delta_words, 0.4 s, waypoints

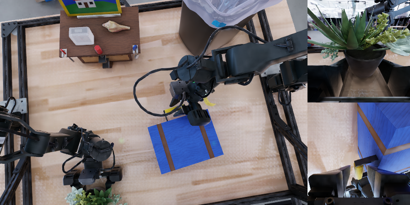R 67 601 86, -51 75 -42, 28 -32 -91, 32. L -183 675 -189, 7 21 -98, -100 0 -7, 64. Camera 697, 0 98 18, 100 0 0

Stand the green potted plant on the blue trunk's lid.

R right 0 tipaway 0 open 2 L up 8 close 8
